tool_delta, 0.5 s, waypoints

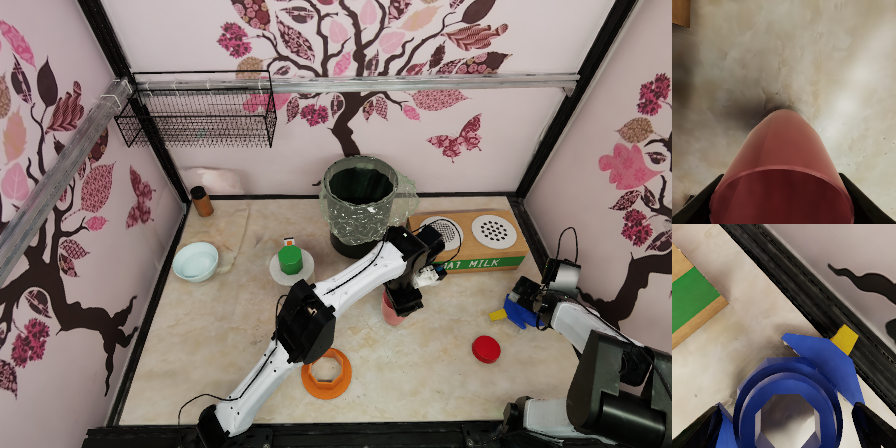R 512 829 440, 37 79 49, 78 2 -62, 91. L 147 809 436, 7 100 6, 33 3 -94, 76. Camera 905, -1 76 65, 100 1 0

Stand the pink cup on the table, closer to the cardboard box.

R500500500500500500501 L501503504500501503497
